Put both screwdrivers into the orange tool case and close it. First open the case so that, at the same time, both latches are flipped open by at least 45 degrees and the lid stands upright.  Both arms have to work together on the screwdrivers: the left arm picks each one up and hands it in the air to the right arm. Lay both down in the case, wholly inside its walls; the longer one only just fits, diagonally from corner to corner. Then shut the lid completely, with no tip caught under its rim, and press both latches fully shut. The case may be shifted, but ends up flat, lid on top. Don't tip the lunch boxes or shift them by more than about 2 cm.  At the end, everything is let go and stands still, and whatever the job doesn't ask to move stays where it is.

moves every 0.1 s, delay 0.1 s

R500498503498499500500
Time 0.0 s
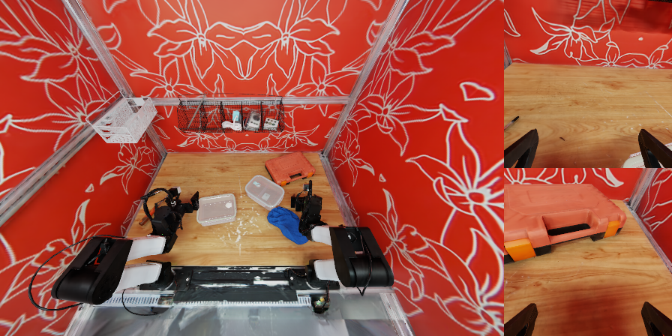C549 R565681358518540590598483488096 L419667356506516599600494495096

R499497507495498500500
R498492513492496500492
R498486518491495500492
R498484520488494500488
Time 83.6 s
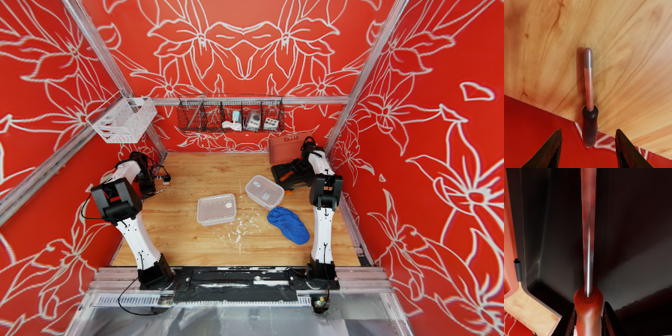C549 R556688402464591521558539428025 L353692366476597501547513413052

R501502501
R502503502
R504505503501500501490
R505506505502500502490
R507506507503500502490
R511506509503501502490
R514507509503501503490
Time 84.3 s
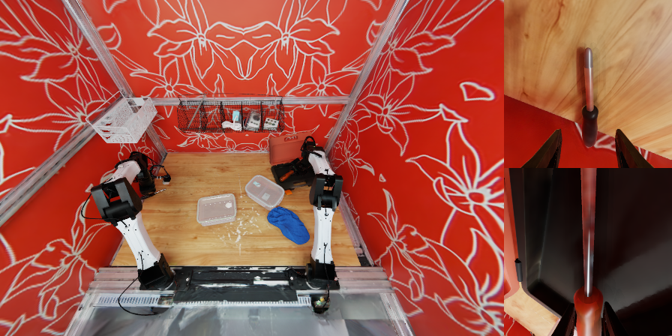C549 R556688403464591522559540430025 L353692366476597501547513413052

R515507510503501503490
R516510509502502504490
R511516504499501505490
R502520499497500506490
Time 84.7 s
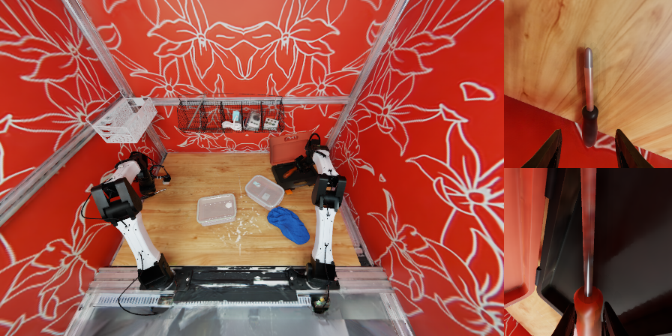C549 R563684408466589531558546433025 L353692366476597501547513413052

R499522498496499507490
R498520498496499507490
R499520498496499507490
R501519499496500507490
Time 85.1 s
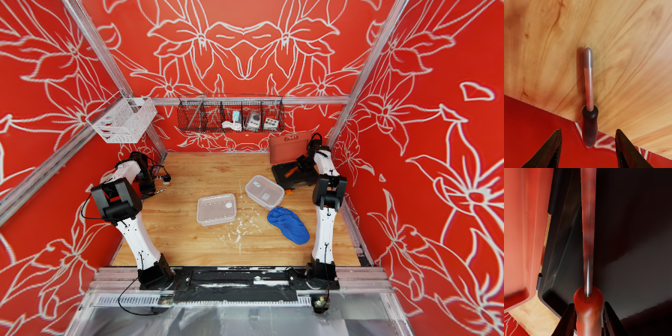C549 R564685409466588532558547434025 L353692366476597501547513413052

R502518499497500508490
R499517498496500508490
R497518496495500507490
R494518495495499507490
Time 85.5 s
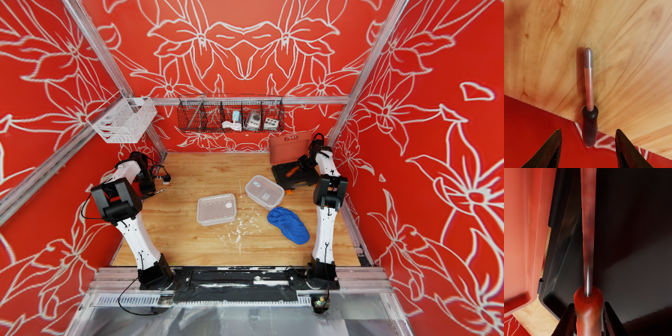C549 R567685410465587534557549434025 L353692366476597501547513413052

R492518493494499507490
R493518493494499507490
R493518493494500507490
R494517493494500506490
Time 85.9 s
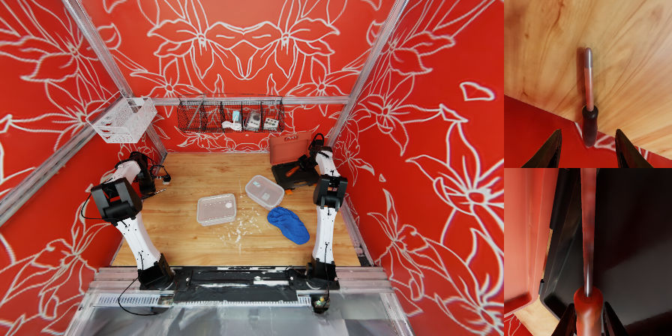C549 R566687410463587533557550434025 L353692366476597501547513413052

R496511494495500504490
R498505495497500502490
R498504495497501502490
R499505495497501501490
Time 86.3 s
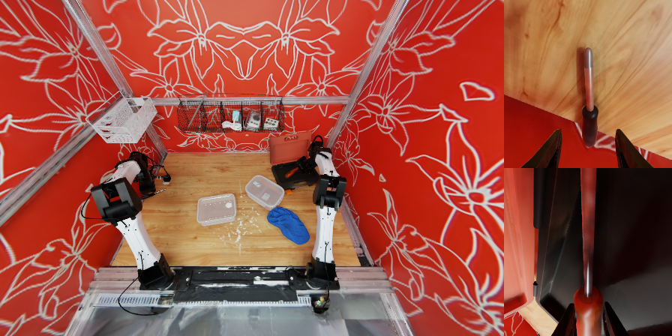C549 R565688410460586532556550434025 L353692366476597501547513413052

R498505495497501501490
R499505495
R499505496
R499504496
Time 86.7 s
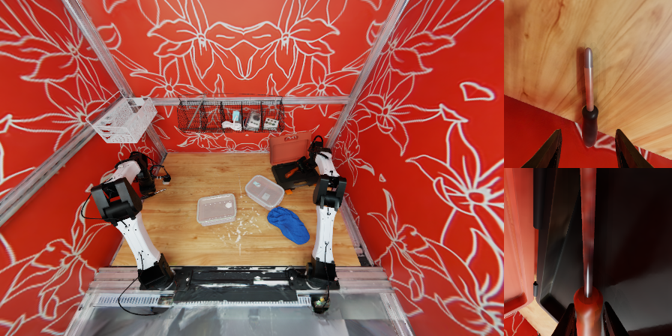C549 R565688410460586532556551434025 L353692366476597501547513413052

R499504496
R499503496
R500502496
R500502496
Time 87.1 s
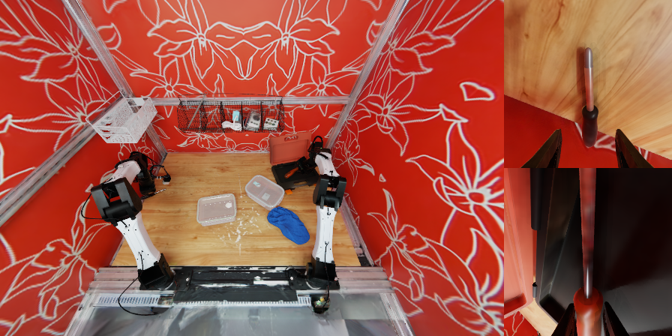C549 R565689410459586532555551434025 L353692366476597501547513413052

R500502496
R500502496
R500501497
R500501498
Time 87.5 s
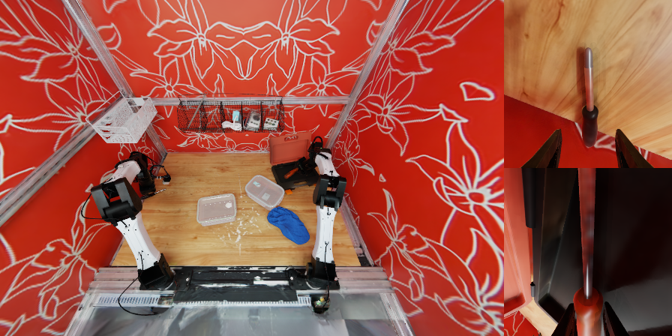C549 R565689409459586530555550433025 L353692366476597501547513413052

hold
hold
hold
R502499502
